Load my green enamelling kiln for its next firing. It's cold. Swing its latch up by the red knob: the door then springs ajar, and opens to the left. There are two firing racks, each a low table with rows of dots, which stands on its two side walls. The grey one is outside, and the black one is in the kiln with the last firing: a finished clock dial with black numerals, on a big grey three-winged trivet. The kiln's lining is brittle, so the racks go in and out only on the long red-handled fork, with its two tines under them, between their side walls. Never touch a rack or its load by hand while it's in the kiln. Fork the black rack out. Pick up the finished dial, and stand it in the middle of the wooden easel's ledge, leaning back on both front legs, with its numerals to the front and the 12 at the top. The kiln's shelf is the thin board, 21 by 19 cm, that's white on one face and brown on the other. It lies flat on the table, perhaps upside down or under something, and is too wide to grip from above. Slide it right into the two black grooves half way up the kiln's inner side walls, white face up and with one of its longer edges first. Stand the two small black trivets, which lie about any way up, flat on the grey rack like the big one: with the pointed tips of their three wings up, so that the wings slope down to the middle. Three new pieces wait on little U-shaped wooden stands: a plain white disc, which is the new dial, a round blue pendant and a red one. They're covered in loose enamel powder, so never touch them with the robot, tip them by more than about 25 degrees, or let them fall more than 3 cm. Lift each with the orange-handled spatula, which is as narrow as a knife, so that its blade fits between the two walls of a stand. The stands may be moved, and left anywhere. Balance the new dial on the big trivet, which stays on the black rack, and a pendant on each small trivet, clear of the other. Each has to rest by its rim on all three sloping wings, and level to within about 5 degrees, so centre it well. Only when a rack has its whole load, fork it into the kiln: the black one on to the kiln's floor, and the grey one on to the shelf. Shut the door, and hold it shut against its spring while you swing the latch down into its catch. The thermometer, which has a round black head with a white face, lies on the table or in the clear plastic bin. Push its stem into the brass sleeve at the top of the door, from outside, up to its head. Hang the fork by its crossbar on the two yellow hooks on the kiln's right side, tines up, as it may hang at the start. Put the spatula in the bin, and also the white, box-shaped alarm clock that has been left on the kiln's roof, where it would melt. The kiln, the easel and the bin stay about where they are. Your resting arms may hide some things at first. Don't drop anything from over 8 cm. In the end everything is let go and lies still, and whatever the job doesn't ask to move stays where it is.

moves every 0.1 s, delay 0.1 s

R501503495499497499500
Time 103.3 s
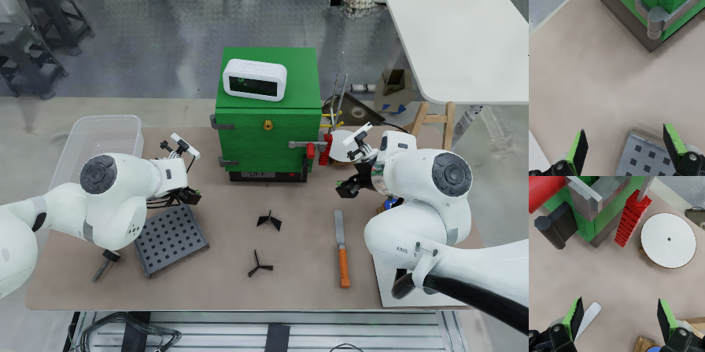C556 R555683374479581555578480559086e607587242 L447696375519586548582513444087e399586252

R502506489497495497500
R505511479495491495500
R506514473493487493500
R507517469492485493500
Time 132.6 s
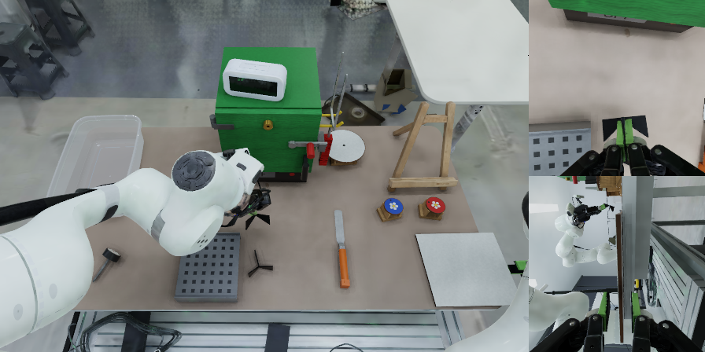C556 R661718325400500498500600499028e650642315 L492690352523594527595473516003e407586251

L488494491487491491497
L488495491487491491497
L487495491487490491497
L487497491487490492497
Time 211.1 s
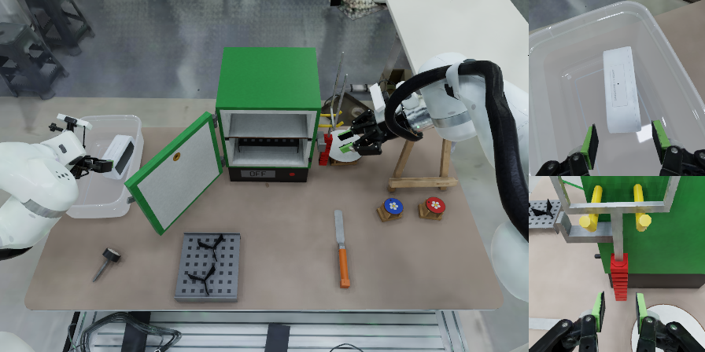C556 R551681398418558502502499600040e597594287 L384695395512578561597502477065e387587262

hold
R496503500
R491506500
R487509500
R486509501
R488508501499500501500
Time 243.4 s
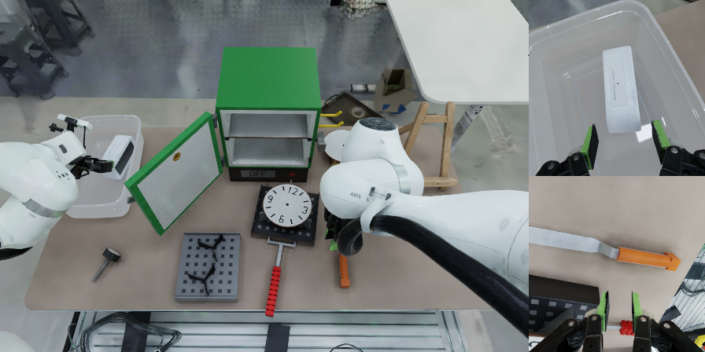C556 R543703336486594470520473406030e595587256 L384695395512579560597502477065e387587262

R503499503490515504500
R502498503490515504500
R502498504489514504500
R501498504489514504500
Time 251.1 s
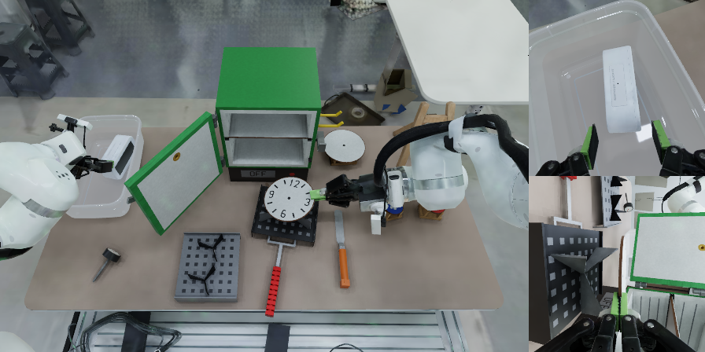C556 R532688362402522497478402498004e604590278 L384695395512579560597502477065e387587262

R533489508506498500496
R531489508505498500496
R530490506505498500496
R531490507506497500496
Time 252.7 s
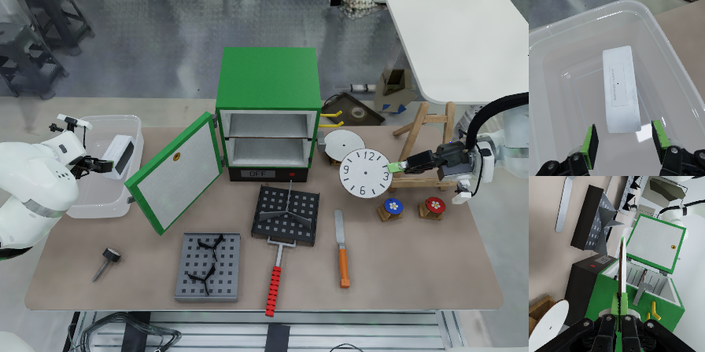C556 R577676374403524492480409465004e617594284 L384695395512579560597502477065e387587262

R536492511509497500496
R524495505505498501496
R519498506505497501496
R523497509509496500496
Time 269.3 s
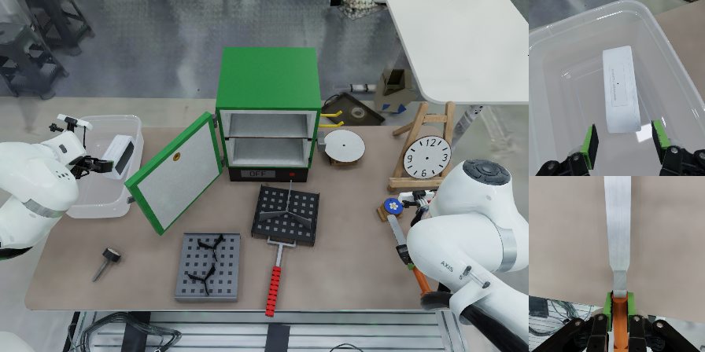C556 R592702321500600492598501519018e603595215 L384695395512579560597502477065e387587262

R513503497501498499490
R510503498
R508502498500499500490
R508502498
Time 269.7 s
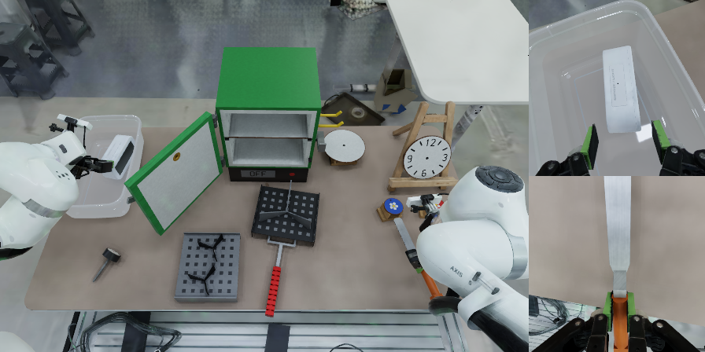C556 R595703320500600492598501521018e603596213 L384695395512579560597502477065e387587262

R509503498500499499490
R509503498
R508502499501499500490
R507502499
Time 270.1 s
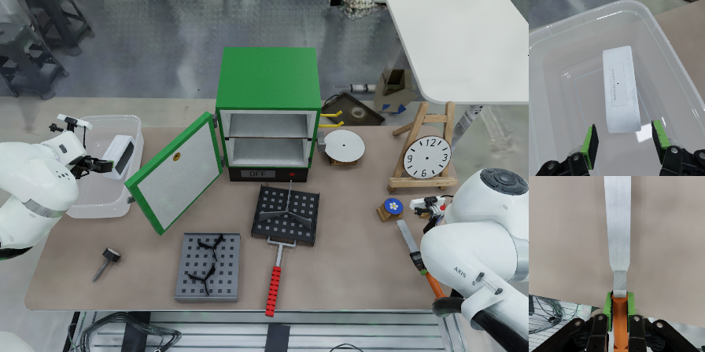C556 R598705319500600492597501523018e603596212 L384695395512579560597502477065e387587262

R505501499
R503500499
hold
hold
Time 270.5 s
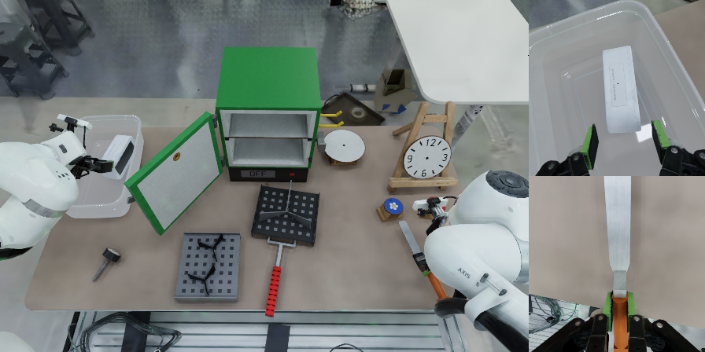C556 R599705319500600493597502523018e603597212 L384695395512579560597502477065e387587262

hold
hold
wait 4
R499507502500499499490
R498514503
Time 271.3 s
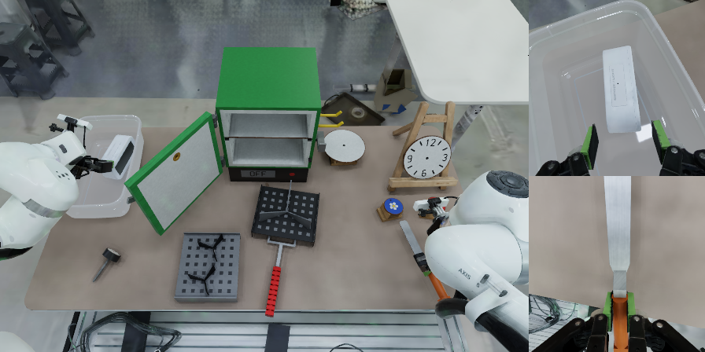C556 R599705318501600492597501523018e603596213 L384695395512579560597502477065e387587262

R495513511
R494506517
R492499524
R492499526
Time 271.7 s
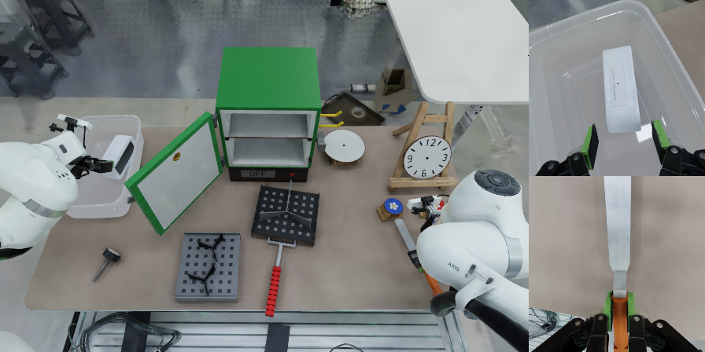C556 R598708324502600493597500524018e603592221 L384695395512579560597502477065e387587262

R492500525
R493500522
R496498513
R498496506
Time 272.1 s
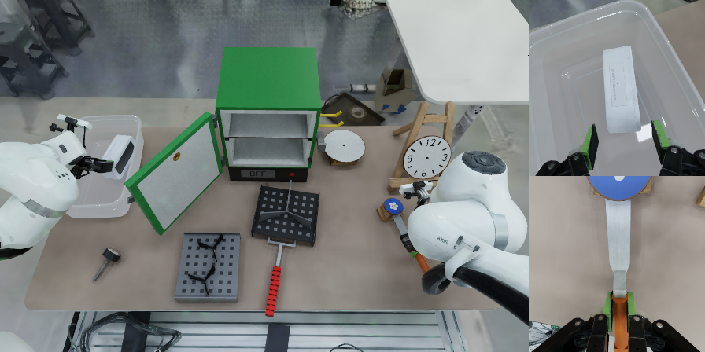C556 R595708333501600492597501524018e603589230 L384695395512579560597502477065e387587262

R499493501
R499492500
R498486500
R496482500500499499490
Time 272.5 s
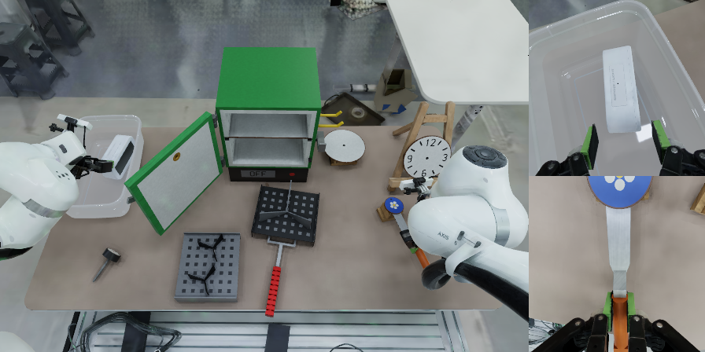C556 R595705333501600493597500524018e603589229 L384695395512579560597502477065e387587262

R483482499499494499490
R470487498499490500490
R473493499500493500490
R475494500500493501490
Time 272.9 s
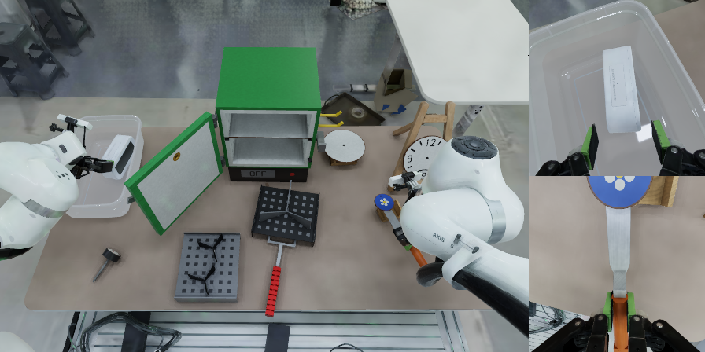C556 R587699333503600493594499534018e603590227 L384695395512579560597502477065e387587262

R471493498499491500490
R463491498499490500490
R464493499500490500490
R466495499500489501490
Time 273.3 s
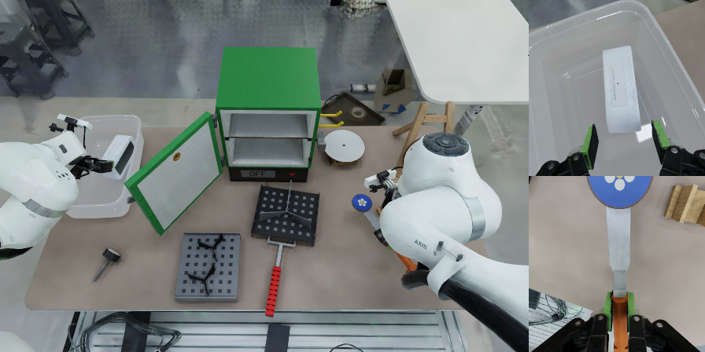C556 R574695332505600493588499547018e604589229 L384695395512579560597502477065e387587262

R465496498499489501490
R464496499499489501490
R464496499499489501490
R465497498500490501490
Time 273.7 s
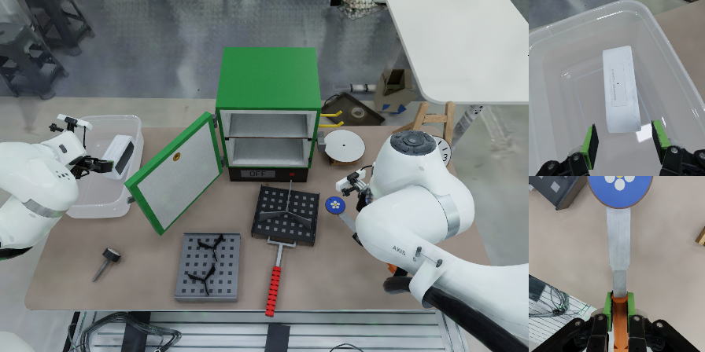C556 R560694332505600494579500562018e604588233 L384695395512579560597502477065e387587262

R464498498500489500490
R464499498499489500490
R464500499499490500490
R466500500500489500490
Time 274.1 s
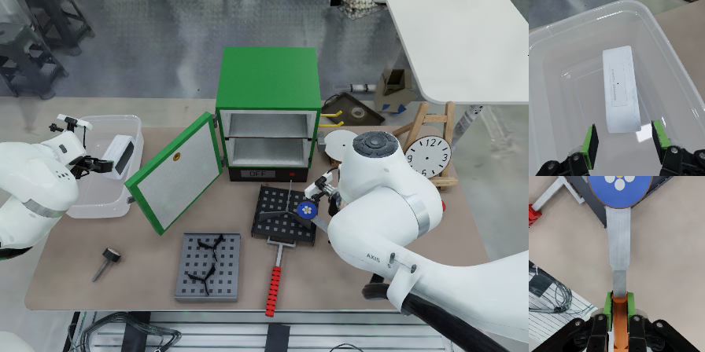C556 R546693331506600494568500574018e602587239 L384695395512579560597502477065e387587262

R465500499500488500490
R465501499500489501490
R465503499499489500490
R466504500500489500490
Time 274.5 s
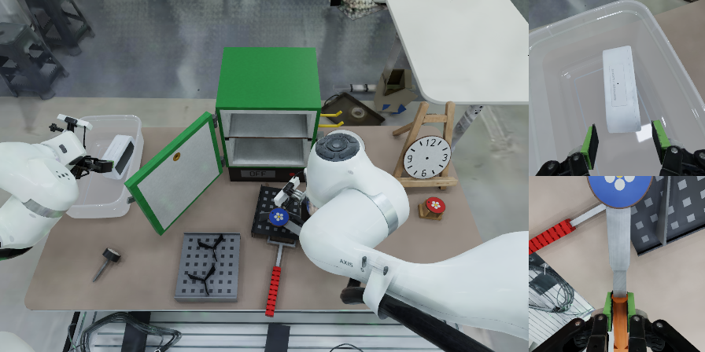C556 R532693330507600495554500584018e599586246 L384695395512579560597502477065e387587262

R464504499500490500490
R464504499500489500490
R465505499500489500490
R465506499500489500490
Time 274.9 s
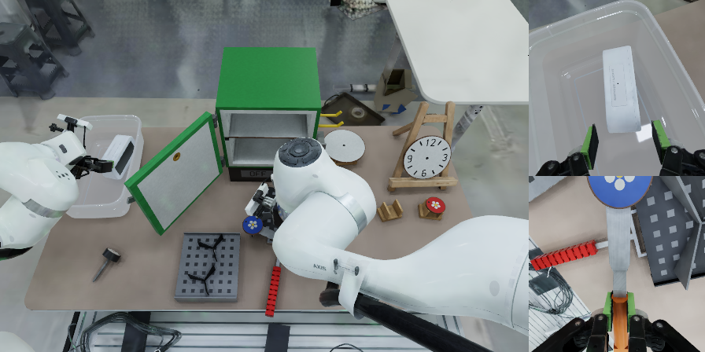C556 R517695329508600497539500592018e594587255 L384695395512579560597502477065e387587262

R466507499500490500490
R469507499499491500490
R473507499499492501490
R482505500500494500490
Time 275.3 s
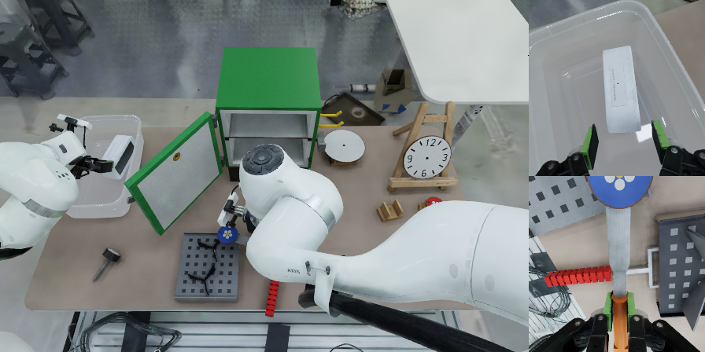C556 R505698329508600497526501597018e589588263 L384695395512579560597502477065e387587262

R486504500500495500490
R486505498500496500490
R487506499500497500490
R489505500500497500490
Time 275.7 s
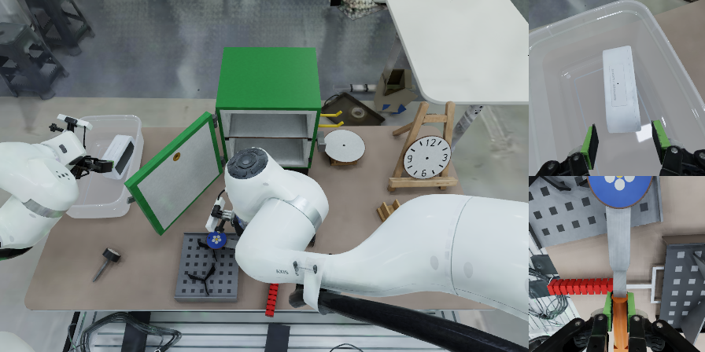C556 R500699329508600498520500598018e587589267 L384695395512579560597502477065e387587262

R492503499
R495504500
R498507500
R497509500
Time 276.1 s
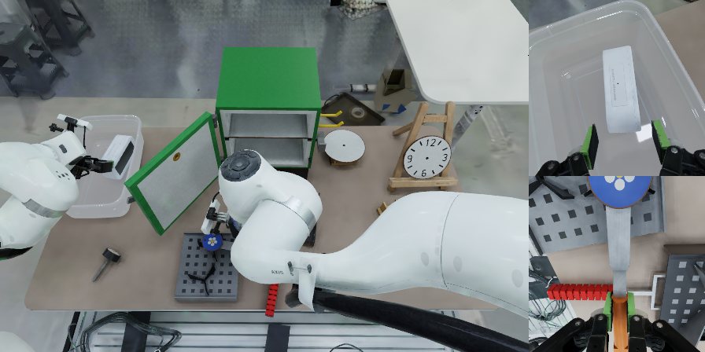C556 R499701329508600498518501598018e586590269 L384695395512579560597502477065e387587262

R497509500
R498505499
R498502499
R498501499
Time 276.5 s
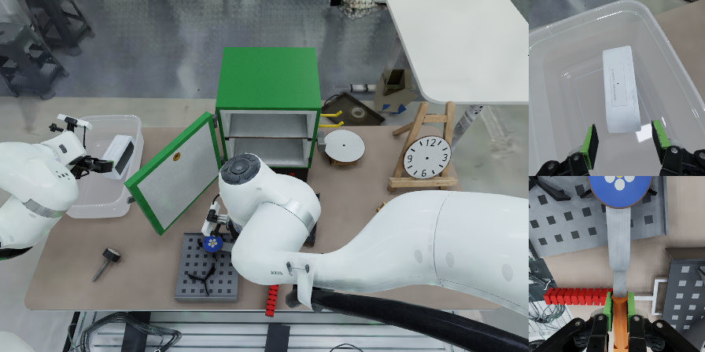C556 R498703329508600498518501598018e585590270 L384695395512579560597502477065e387587262

hold
hold
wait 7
R499502500501500501490
R498504499
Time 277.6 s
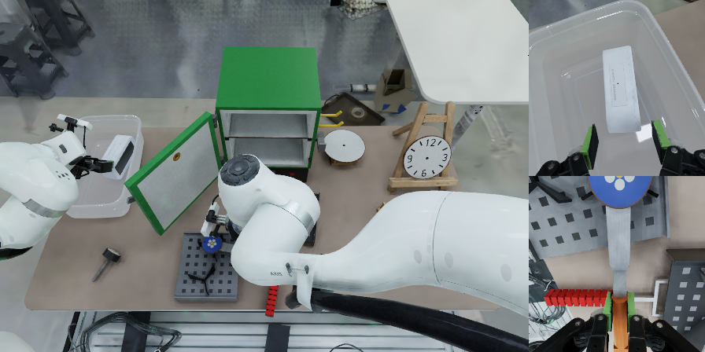C556 R498703329508600498518500598018e585591270 L384695395512579560597502477065e387587262

R499506499
R500506499
R499504501
R500501500
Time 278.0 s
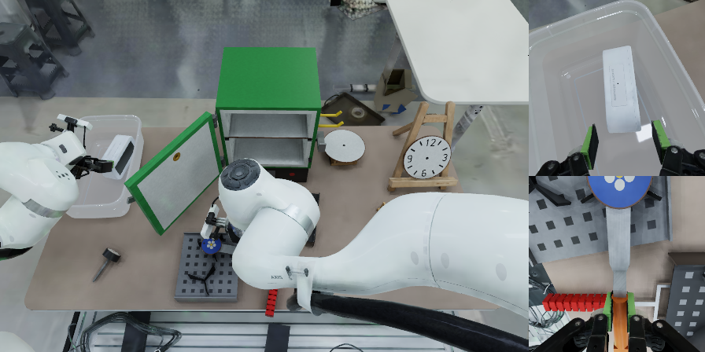C556 R497705329507600499518500598018e585591270 L384695395512579560597502477065e387587262

hold
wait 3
R505500499
R509500498
R515500497
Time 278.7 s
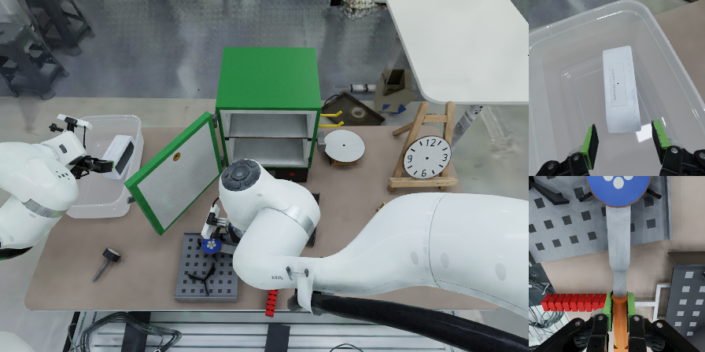C556 R499705328508600499519500598018e586590269 L384695395512579560597502477065e387587262

R517500496
R524499495
R529498495
R528488496
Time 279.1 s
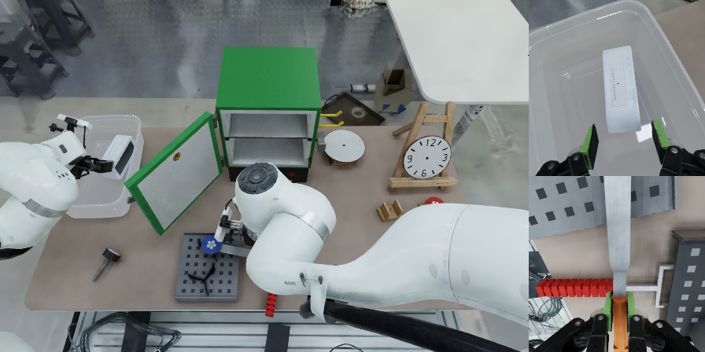C556 R509705327508600499519500598018e590588262 L384695395512579560597502477065e387587262

R523480496500502501490
R524478496500507501490
R530483497499512500490
R525490498499510500490
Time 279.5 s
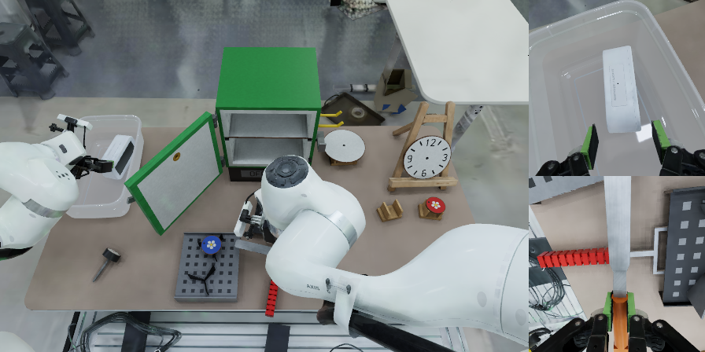C556 R520697325507600498529499596018e596587251 L384695395512579560597502477065e387587262

R524490498500510500490
R527489497500513501490
R529489497500511500490
R528491497500511500490
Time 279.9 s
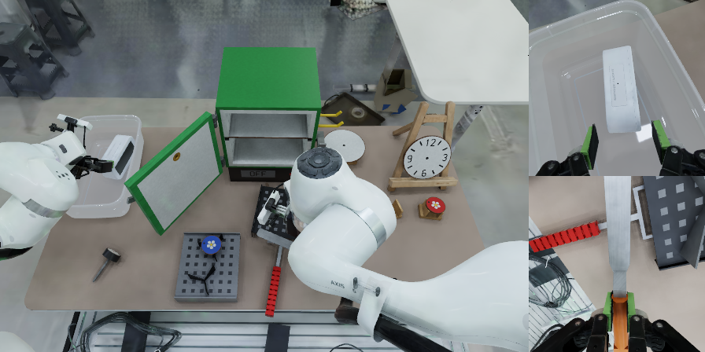C556 R531692325506600497544500590018e601587242 L384695395512579560597502477065e387587262

R529493497500513500490
R527494499499511501490
R527494497500511501490
R528496497500513500490
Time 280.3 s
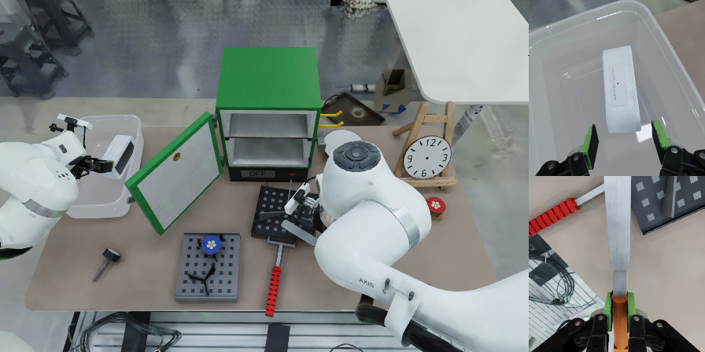C556 R542689324506600496559500580018e605588233 L384695395512579560597502477065e387587262

R527497498500511500490
R526497497500511500490
R529499498499514500490
R527500499500511500490
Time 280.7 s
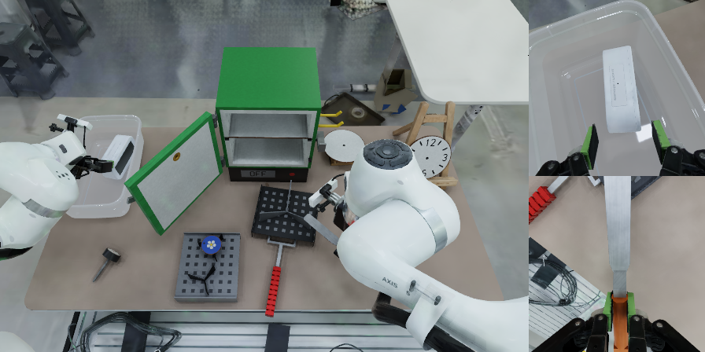C556 R554688323505600495574500567018e608590226 L384695395512579560597502477065e387587262

R526500498500511501490
R528501497500513500490
R528502498500510500490
R527502499500510500490
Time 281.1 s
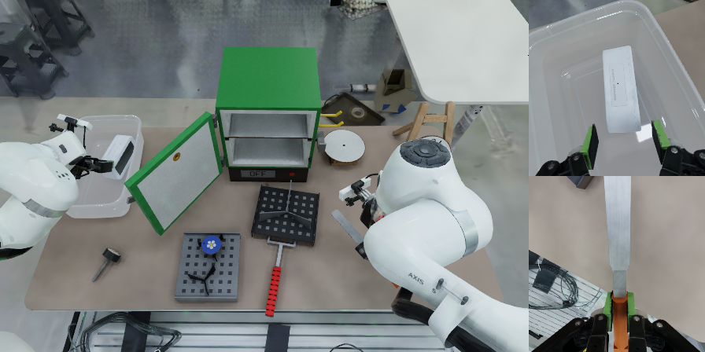C556 R566688322503600494584500554018e609593219 L384695395512579560597502477065e387587262

R529504498500514499490
R528504499500511500490
R527505498500510500490
R528507498500513500490
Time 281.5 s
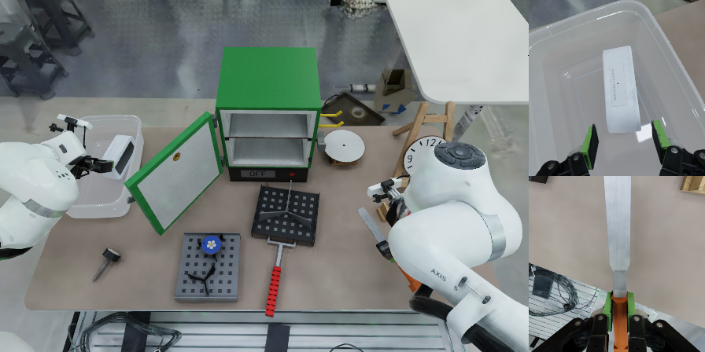C556 R576690321502600493592500538018e608595214 L384695395512579560597502477065e387587262

R529507499500511500490
R527508499501511500490
R528510499501513499490
R528510500500511499490
